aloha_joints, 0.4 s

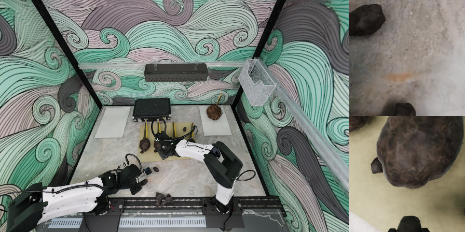R joints 49 102 64 -25 5 11, 284 1 68, 37 29 -88, 60 -80 -1, 19. L joints -57 57 15 -16 2 3, 118 113 24, 26 -46 -85, -87 -50 0, 20. Camera -128 -67 880, 65 0 -76, -1 -100 -1
[-0.990, 0.993, 0.258, -0.287, 0.030, 0.052, 0.21, 0.861, 1.782, 1.118, -0.430, 0.082, 0.194, 0.21]

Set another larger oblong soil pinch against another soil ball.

[-0.988, 1.002, 0.455, -0.478, -0.096, -0.163, 0.15, 0.861, 1.782, 1.118, -0.430, 0.082, 0.194, 0.15]
